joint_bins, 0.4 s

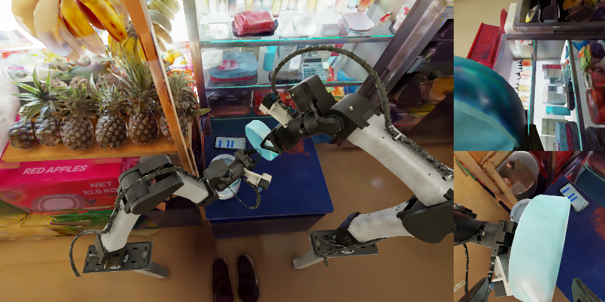R joints 37 80 87 -62 -12 -3, 253 -133 897, 31 50 -81, 72 -68 -15, 75. L joints -61 128 59 75 -6 92, 288 -118 772, 57 -82 10, 7 -7 -99, 3. Camera -135 11 1463, 53 -2 -85, -6 -100 -1

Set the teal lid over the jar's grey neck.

129 128 128 128 128 129 205 128 128 128 128 128 128 0
